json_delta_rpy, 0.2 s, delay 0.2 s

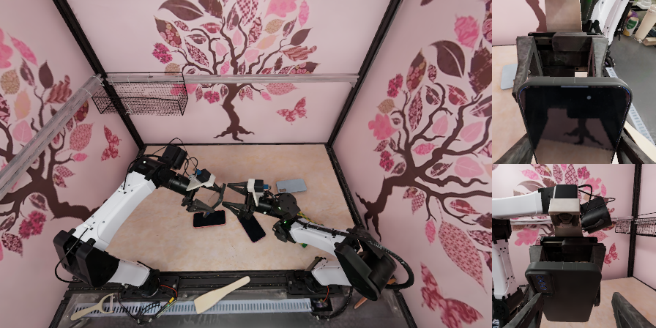R 213 3 305, 19 95 26, 98 -18 -3, 65. L 208 54 288, -19 -85 -50, -98 20 3, 74. Camera -130 -45 877, 64 -2 -77, -2 -100 0

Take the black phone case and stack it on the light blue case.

{"right": {"position": {"x": 0.9, "y": 5.9, "z": 0.3}, "rotation": {"roll": -0.7, "pitch": 0.2, "yaw": 0.4}}, "left": {"position": {"x": 1.4, "y": 0.6, "z": -0.6}, "rotation": {"roll": 0.1, "pitch": -0.4, "yaw": 0.0}, "grip": 0.36}}
